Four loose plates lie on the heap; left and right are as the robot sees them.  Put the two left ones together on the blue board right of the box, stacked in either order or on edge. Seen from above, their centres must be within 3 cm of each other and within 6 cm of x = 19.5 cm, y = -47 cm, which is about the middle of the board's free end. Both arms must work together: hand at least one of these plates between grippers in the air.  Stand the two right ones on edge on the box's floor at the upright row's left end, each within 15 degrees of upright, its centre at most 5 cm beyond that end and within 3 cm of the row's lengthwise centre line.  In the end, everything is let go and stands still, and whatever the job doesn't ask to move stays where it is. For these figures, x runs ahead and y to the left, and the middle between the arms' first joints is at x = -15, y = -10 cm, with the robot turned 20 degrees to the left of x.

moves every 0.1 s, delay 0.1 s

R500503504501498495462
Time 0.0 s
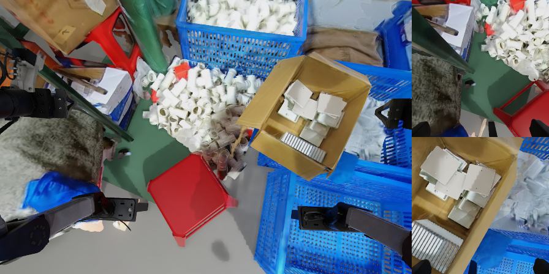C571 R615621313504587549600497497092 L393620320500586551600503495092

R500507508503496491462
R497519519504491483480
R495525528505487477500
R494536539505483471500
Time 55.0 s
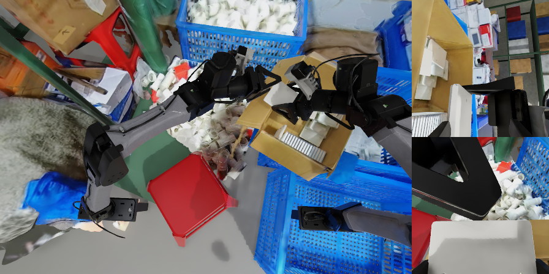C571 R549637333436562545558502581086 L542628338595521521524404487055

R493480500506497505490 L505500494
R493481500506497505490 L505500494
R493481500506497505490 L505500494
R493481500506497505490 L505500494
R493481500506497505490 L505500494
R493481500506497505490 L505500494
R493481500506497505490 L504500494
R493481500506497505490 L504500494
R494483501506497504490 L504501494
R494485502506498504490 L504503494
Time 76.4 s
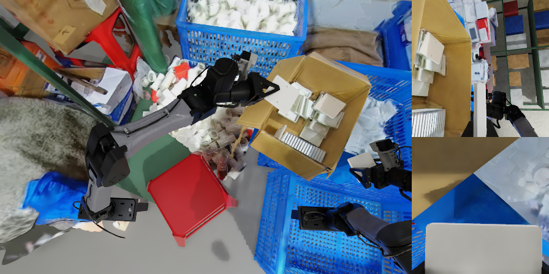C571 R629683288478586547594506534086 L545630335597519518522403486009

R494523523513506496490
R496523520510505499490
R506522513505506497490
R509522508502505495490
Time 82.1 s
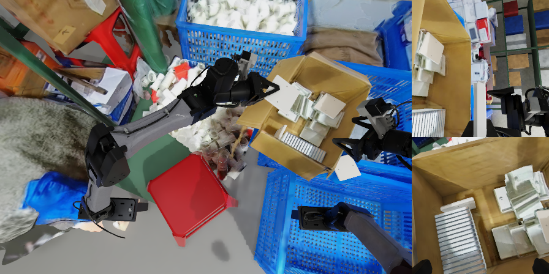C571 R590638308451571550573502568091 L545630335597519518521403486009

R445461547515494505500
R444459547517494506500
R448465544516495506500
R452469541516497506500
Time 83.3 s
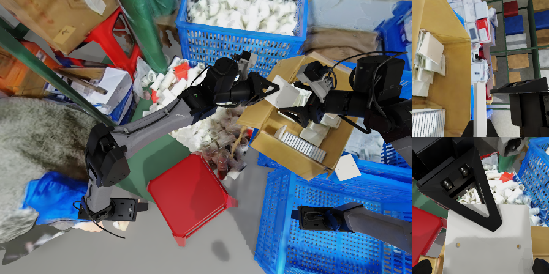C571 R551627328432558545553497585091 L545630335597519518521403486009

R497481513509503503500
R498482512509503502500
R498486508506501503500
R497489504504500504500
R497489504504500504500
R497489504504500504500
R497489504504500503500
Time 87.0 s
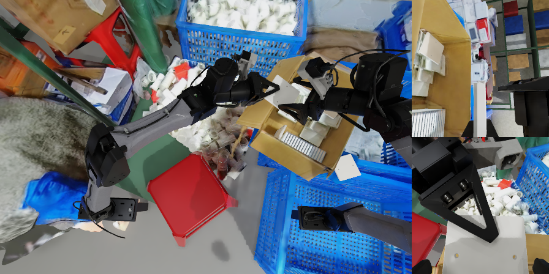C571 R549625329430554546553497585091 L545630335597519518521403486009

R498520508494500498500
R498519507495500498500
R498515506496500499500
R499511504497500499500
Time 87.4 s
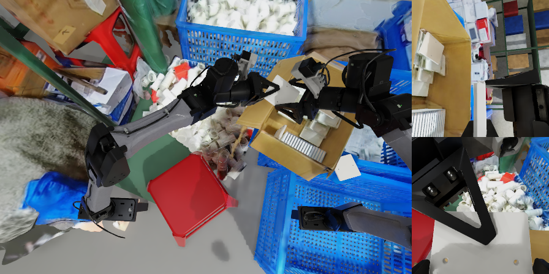C571 R549630331431558543553500585091 L544630335597519518521403486009

R499508503
R500506502
R500505502
R500505502
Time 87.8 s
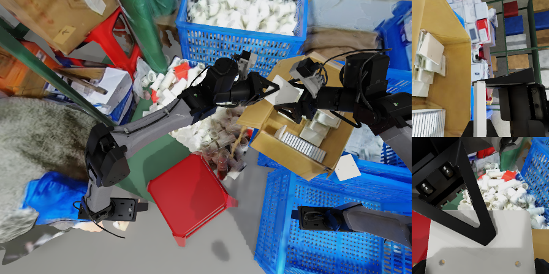C571 R548632332431559542553501585091 L544630335597519518521403486009

R500504502
R500503501
R500502501
R500502501
R500502501
hold
R500502501
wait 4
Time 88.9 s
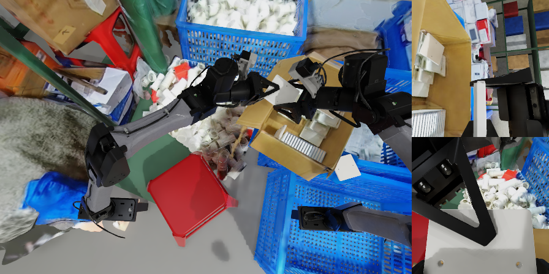C571 R548632332431559542553502585091 L544630336596519518522403486009

hold
hold
R500499500500500500479
R500499500500500500479
R501499500500500500484
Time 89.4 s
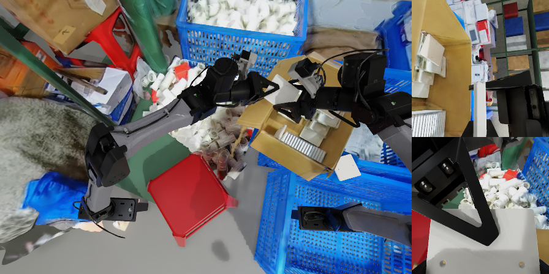C571 R548632332431559542553502585086 L544630336596519519522403486009

R501499500500500500484
R501499500500500500484 L500501499500501500532
L500501499500500500531
L500501499500500500523
R501498500
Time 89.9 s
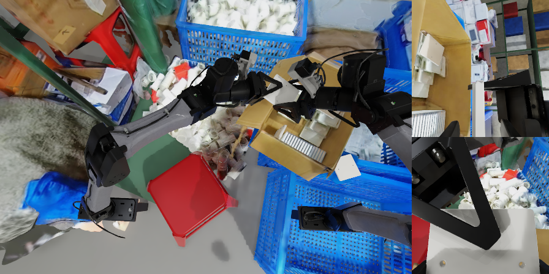C571 R548633332431559541553502585086 L544630336596519519521403486039

R501498500
hold
hold
L500502499
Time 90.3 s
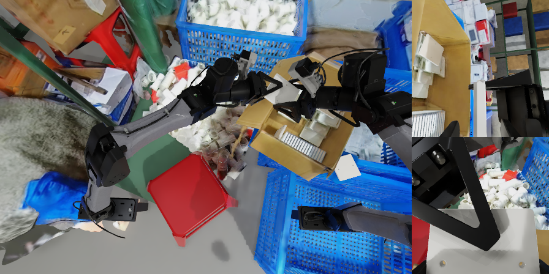C571 R548632332431559542553502585086 L544630336597518519521403486039

R506503488499499500490 L500502499
R512506478497498499490 L500502500
R523511471497499499490 L494492498502502498500
R532512466497500500490 L488482497504503495500
R546513461497504502490 L475481494504502496500
R553514457497507503490 L464481494504501497500
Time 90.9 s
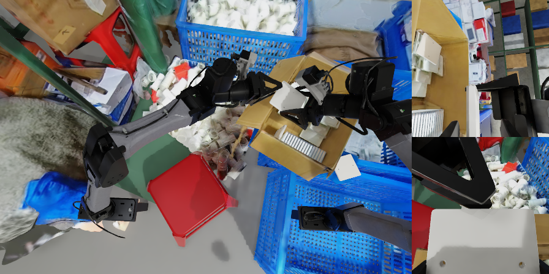C571 R555635327433561542555503583086 L543628335597517517519403485039

R559517453496510503490 L449492488501500505500
R560517451496511504490 L441502483498499511500
R558519451495511504490 L432504479498496516500
R556521450494511505490 L426505478499493520500
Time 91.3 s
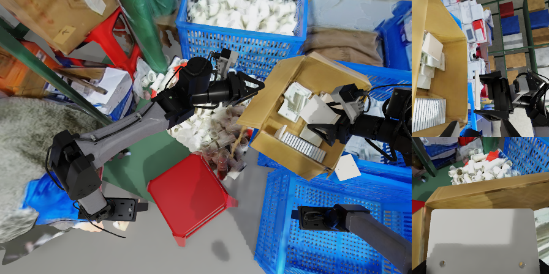C571 R577638317440561553569505572086 L527622331596518519521404483039

R554525452492510507490 L425508476500493522500
R553528453490509509490 L425512474499493524500
R552523454492508508490 L433519477498494524500
R549517455495506507490 L439527479496494524500
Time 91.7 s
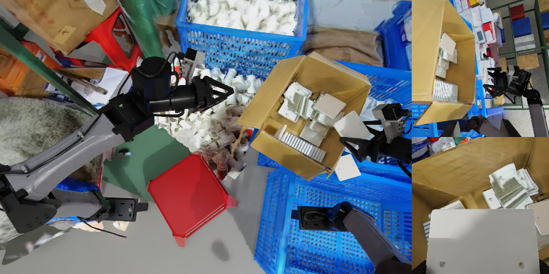C571 R603644306453563562584510554086 L505612321593527525532408479039

R540526453493505503490 L450532484495495523500
R531537451490504500490 L457533487494495521500
R525549457489503494490 L469525492495496517500
R526561461487504490490 L477517495496497513500
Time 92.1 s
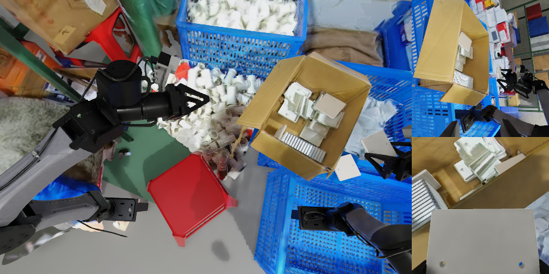C571 R624653294464569563591512539086 L491611315588537529544413478039

R525566468486506484490 L485514499497497510500
R528568473486509477490 L489511501497498507500
R520565482488509478490 L492508502498498506500
R515559489491509481490 L493506502498498505500
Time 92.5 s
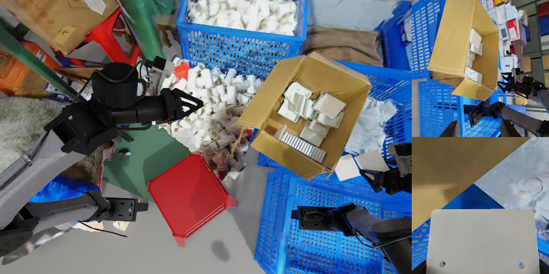C571 R631673285478581555595504532086 L488613313586543529549415480039

R498539505501507494490 L498511501497499504500
R481524518510504505490 L502516500496500504500
R475520519510503510490 L502516500496500504500
R474523515509502513490 L502516500496500504500
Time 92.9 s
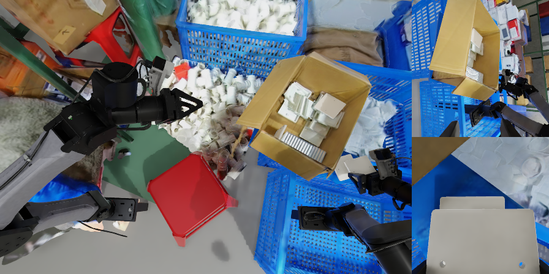C571 R630686285486583554596499527086 L488614313585543529550415480039

R483526506503503509490 L501516501496500504500
R489528499499503505490 L501516501496500504500
R491520499499502502490 L501516501496500504500
R491515500 L501516501496500504500
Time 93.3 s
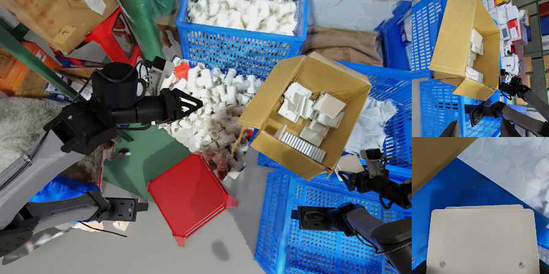C571 R627693287483581556597504525086 L488614313585543529550415480039

R491511499 L501516501496500504500
R490509497499501504490 L501516501496500504500
R489509495499501504490 L501515501496500504500
R488508494498501505490 L501516501496500504500
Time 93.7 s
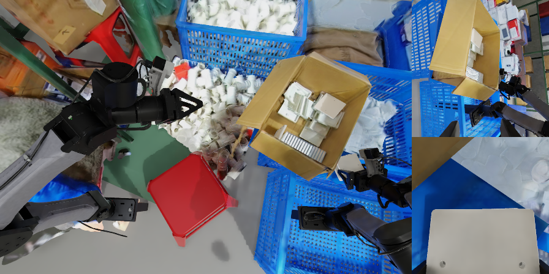C571 R628694289484580557597502524086 L488614313585543529550415480039

R491502497501501504490 L501515501496500504500
R495497501503501504490 L500514501496500504500
R494497501503500504490 L500513500497500504500
R494497501503500504490 L500513500497500504500
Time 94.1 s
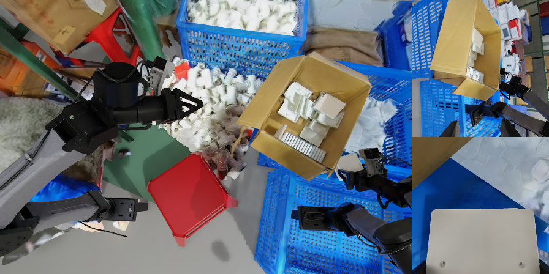C571 R628694289484580557597501524086 L488614314585544529550416481039

R494497501503500504490 L500513500497500503500
R493498501503500504490 L500513501497499503500
R493498501502500504490 L500513500497500503500
R493498500502500504490 L500511501497500503500
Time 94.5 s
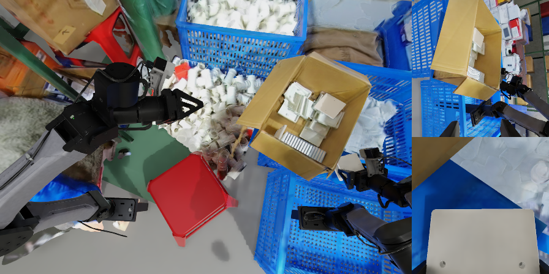C571 R628694289484580558597501525086 L488615314585544528550416481039

R493498500502500504490 L500510501497499503500
R493498500502500503490 L500510500497500503500
R493499500502500503490 L500510500497500503500
R493499500502500503490 L500510501497499503500
R493499500502500504490 L500510501497500503500
R493499500502500504490 L500510501497500503500
R493499500502500504490 L500510501497500503500
R493498500502500504490 L500510500497500503500
R493498500502500504490 L500510500497500503500
R493498500502500503490 L500509500498500503500
R493499500502500503490 L500508500498500502500
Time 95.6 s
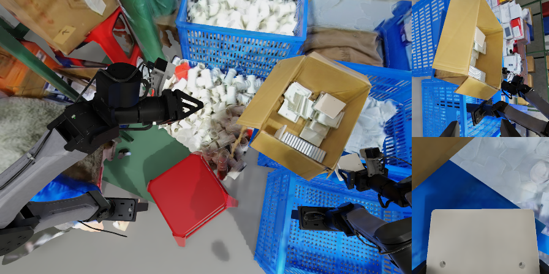C571 R628694289484580558597501525086 L488616314585545528551416482039

R493499500503500503490 L500507500
R493499500502500503490 L500507500
R492499500502500504490 L500507500
R492499500502500504490 L500507500
R492499500502500504490 L500507500
R492499500502500504490 L500507500
R492499500502500504490 L500507500
R492499500502500504490 L500507500
R493499500502500503490 L500506500
R494500499502500503490 L500504500
R495500498 L500502500
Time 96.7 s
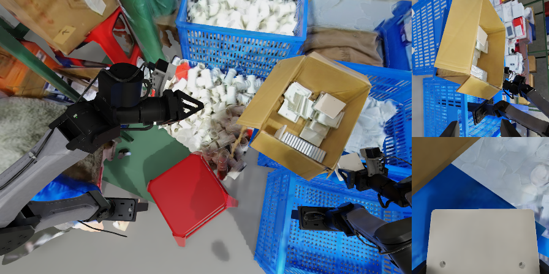C571 R628693290483579559597502525086 L488617314584547527552416483039

R495501498
R495502498
R495502498
R495502497
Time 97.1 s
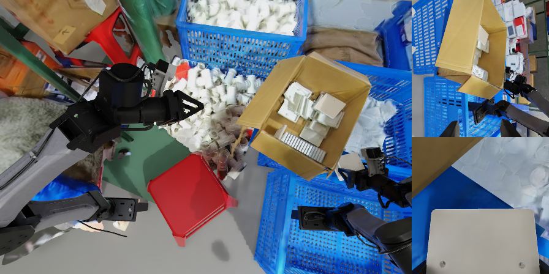C571 R628693290483578560597502524086 L488617314584547527552417483039

R497503498
R498504499498500502490
R498505498498500503490
R498505498498500503490
R498503499
R499502499
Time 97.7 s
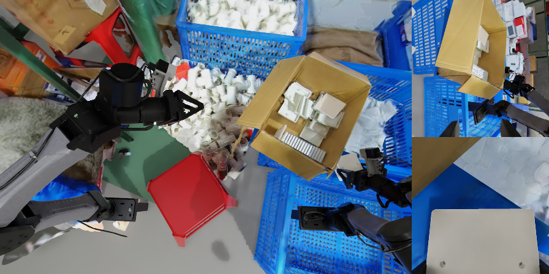C571 R627694289481579559597505524086 L488617314584547527552417483039

hold
hold
R500501499499500500514
R500501499499500500506
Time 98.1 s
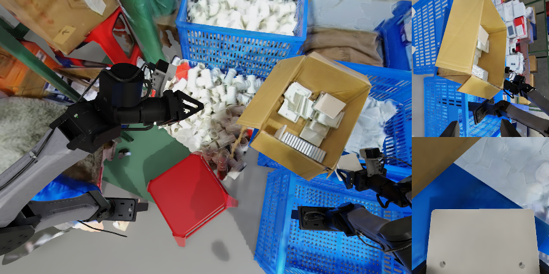C571 R627694289481579559597506524086 L488617314584547527552417483039

R500501499499500500505
hold
hold
hold
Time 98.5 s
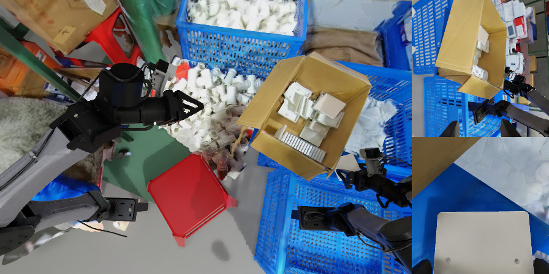C571 R627694289481579559597505524091 L488617314584547527552417483039

R502491500501499498500
R504481501503498496500
R504466499502500496500
R502456497501502498500
R498444499497505500500
R494439502494507502500
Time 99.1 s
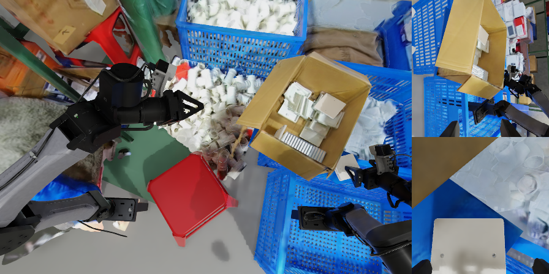C571 R631683291487577562597497524091 L488617314584547527552417483039

R491433508494511505500
R489431512495516508500
R490434522499523506500
R492436532504527503500
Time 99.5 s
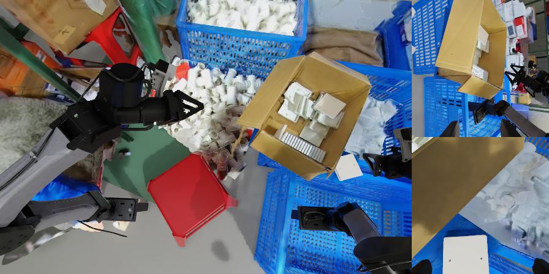C571 R631659298493576564598495518091 L488617314584547527552417483039

R484456545504531501500
R484471556503535498500
R482479566504539493500
R487477572508543488500
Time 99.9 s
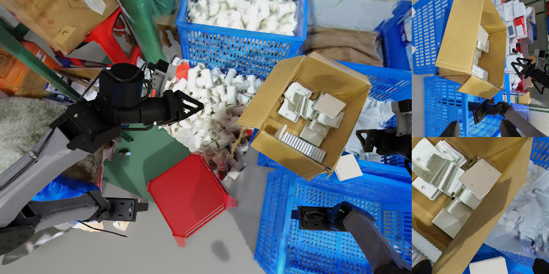C571 R618647312499577563600497505091 L488617314584547527552417483039

R492479574512545483500
R495483572514545480500
R501496565515542479500
R504508560516539479500
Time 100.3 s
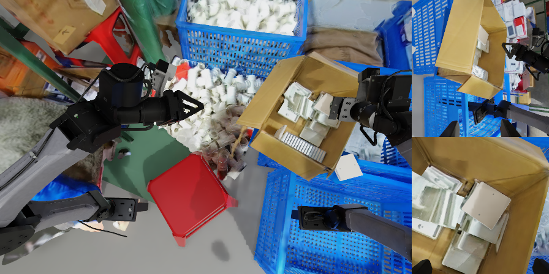C571 R604649334525578557597483480091 L488617314584547527552417483039

R520528538514535483500
R531540523514531488500
R532542513515524497500
R528545511515519503500
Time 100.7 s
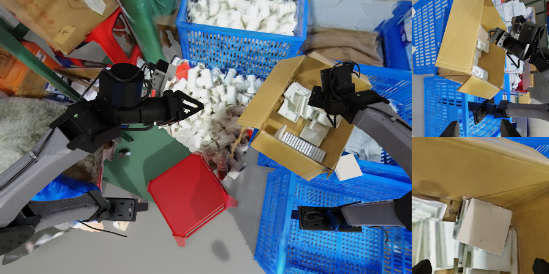C571 R605664345549572550586472456091 L488617314584547527552417483039

R526539513515516504500
R523533514516514503500
R518525513514512503500
R516520511513510502500
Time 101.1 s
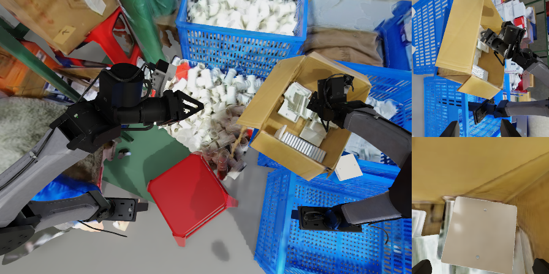C571 R611678346552571547580479443091 L488617314584547527552417483039

R513510510511508501500
R511505507510507500500
R509502504507506500500
R508502501505505499500
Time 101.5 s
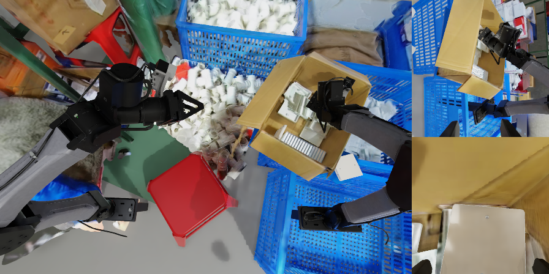C571 R613682349552569550577486438091 L488617314584547527552417483039

R509503499504504498500
R509503499503504498500
R508501499502504497500
R508497501502504497500
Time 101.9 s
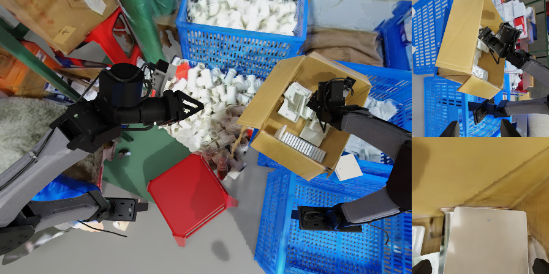C571 R613682350552568551577488437091 L488617314584547527552417483039

R508497501502504497500
R508497501502504497500
R508497501502504497500
R508497501502504497500
R508497501502504497500
R507496501502503497500
R506495501502503497500
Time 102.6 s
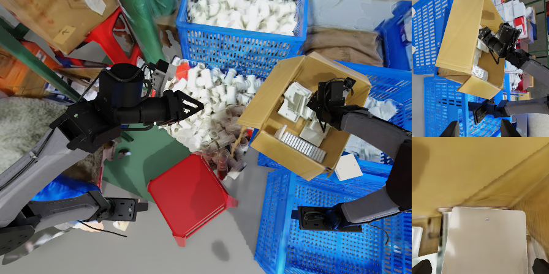C571 R613682349553568550577488437091 L488617314584547527552417483039

R504495502502502498500
R503496502
R502497502
R502497502
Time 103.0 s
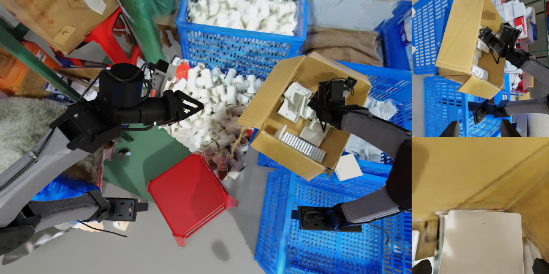C571 R614682349555567550575487435091 L488617314584547527552417483039

R502497502
R502497501
R502498501
R502498501
R502498501
R502498501
R502498501
R501498501
R501498501
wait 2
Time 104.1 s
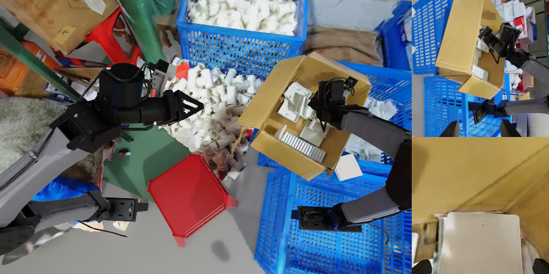C571 R615681350555567550575487435091 L488617314584547527552417483039

R496501501500499500500
R493502500499498500500
R493506500498498499500
R492509499497498499500
R494514498496498499500
R495516498495499499500
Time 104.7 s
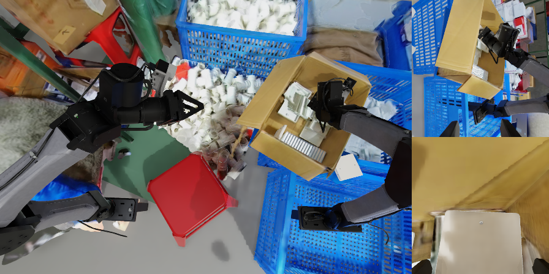C571 R615683349556567548574485435091 L488617314584547527552417483039

R495514498496499500500
R495512498496499500500
R495508498497498500500
R495509497497498500500
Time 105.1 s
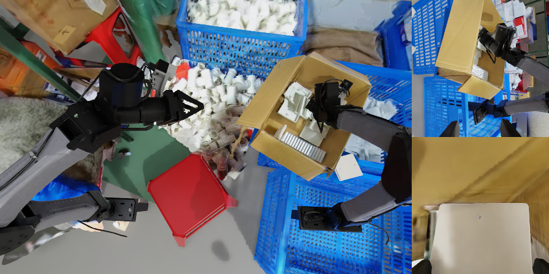C571 R615687349556568546574483435091 L488617314584547527552417483039

R495508497497498500500
R494508496497498499500
R495507496496498499500
R495506496496498499500
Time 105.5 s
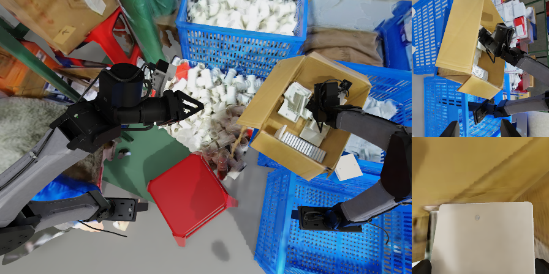C571 R615687349556568546574483435091 L488617314584547527552417483039

R497506495497498500500
R499506495497499500500
R499506495496499500500
R497506495496498500500
R497506495497498500500
R497506495497498500500
R497506495496498500500
R497506495497498500500
R497506495497498500500
R497506495497498500500
R497506495496498500500
R497506495497498500500
R497505495497498500500
R497505495497498500500
R497506495497498500500
R497506495497498500500
R497505495497498500500
R497506495497498500500
R497506495497498500500
R497506495497498500500
R497506495497498500500
R497506495496498500500
R497505495497499500500
R497505495497499500500
R497505495497499500500
R498505495497499500500
R498505495497499500500
R499493499501500500500
R500481503505500500500
R500482503505500500500
R500482503505500500500
R499483503505500500500
R499482503505500500500
R499482503505500500500
R499482503505500500500
R499483503505500500500
R499482503505500500500
R500487502504500500500
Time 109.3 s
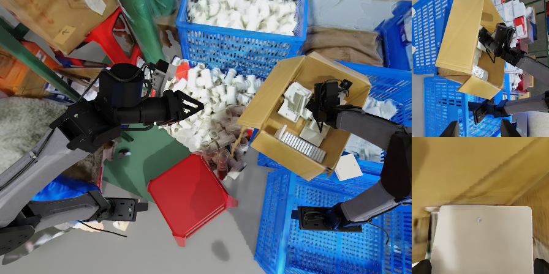C571 R615687350556568547574484435091 L488617314584547527552417483039

R500492501502500500500
R500493501
R500494501
R500494501
R499494501
R499494501
R499494501
R499494501
R499494501
R500494501
R500494501
R500494501
R500494501
R500494501
R500494501
R500494501
R500495501
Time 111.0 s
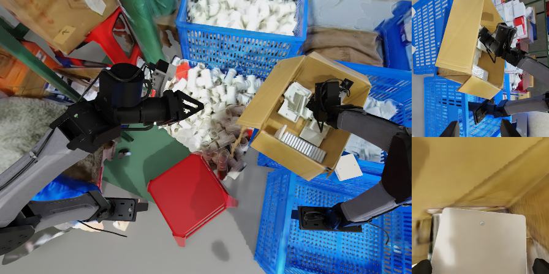C571 R615686350556568547574484435091 L488617314584547527552417483039

R500496501
R500498500
hold
hold
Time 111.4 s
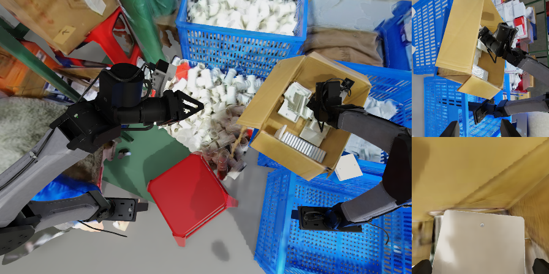C571 R615685350556567548574485435091 L488617314584547527552417483039

R501502497498502497500
R502504493495504494500
R500502493495506494500
R497500494496508496500
R495499497499509498500
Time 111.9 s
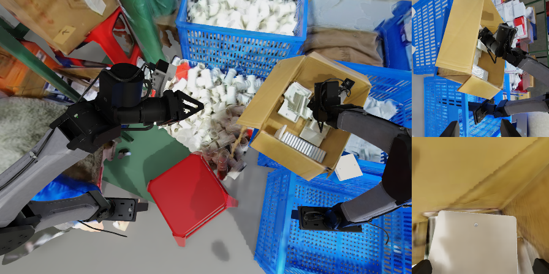C571 R615683349560565546572482432091 L488617314584547527552417483039

R495501497499509498500
R496506495498508498500
R497508495497506498500
R499511495496504499500
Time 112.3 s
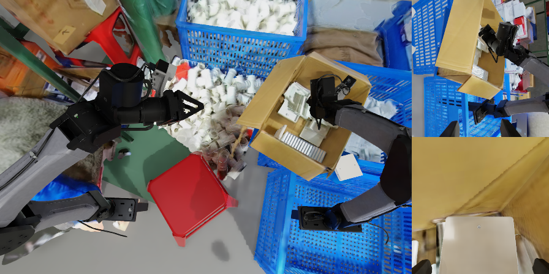C571 R614679350563563545567485427091 L488617314584547527552417483039

R500512496495503499500
R500512497495502499500
R499512498495502498500
R498515500496501501500
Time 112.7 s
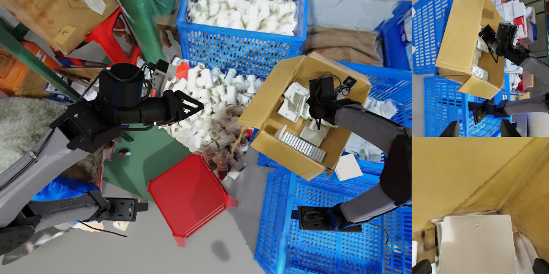C571 R614679349564563544565486426091 L488617314584547527552417483039

R497518502496500504500
R497518502496499504500
R497518502496499504500
R495517502496499503500
